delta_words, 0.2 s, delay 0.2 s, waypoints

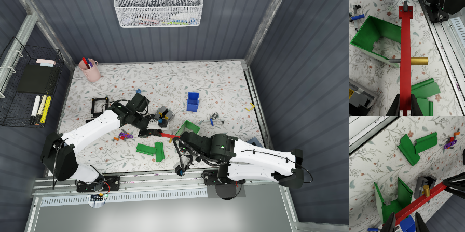R 42 784 251, -42 85 32, -76 -52 39, 26. L -65 813 329, 65 74 -14, -19 -1 -98, 14. Camera 965, 0 89 46, 100 0 0

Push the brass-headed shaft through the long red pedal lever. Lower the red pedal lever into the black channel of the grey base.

R right 10 up 10 away 25 tipnear 7 cw 19 tipleft 5 open 1 L left 10 up 35 away 40 tipnear 1 ccw 22 tipleft 8 close 6
